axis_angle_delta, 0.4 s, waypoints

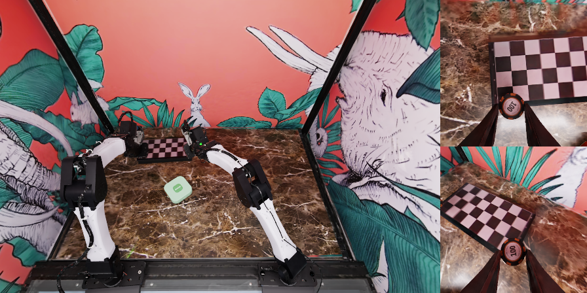R 533 85 87, 60 43 -67, 58 -81 -1, 38. L 507 315 71, 47 0 -88, 1 -100 1, 39. Camera -105 -49 869, 64 -2 -77, -1 -100 2

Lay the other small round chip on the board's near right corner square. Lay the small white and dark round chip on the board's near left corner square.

right position: -0.4 0.6 -1.3; rotation: -0.64 0.24 0.73 1.3; gripper: 3.4
left position: 0.4 0.3 0.2; rotation: 0.27 -0.72 0.64 1.5; gripper: 3.5
